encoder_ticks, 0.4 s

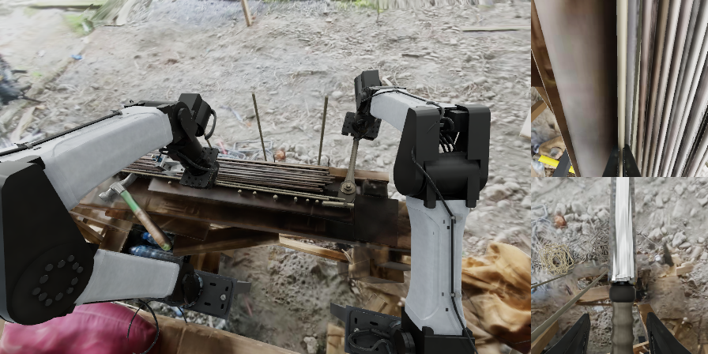R joints 10 149 116 -38 7 17, 557 -149 -55, 34 -7 -94, -14 -99 2, 51. L joints 2 90 57 -58 1 -88, 256 240 62, -1 -1 -100, 100 1 -1, 5. Camera 54 2 563, 42 18 -89, 20 -97 -10
2167,3740,3364,1618,2131,2242,51,2075,3069,2697,1390,2060,1046,5

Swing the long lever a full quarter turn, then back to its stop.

2162,3742,3363,1628,2130,2238,9,2075,3070,2697,1391,2060,1046,0
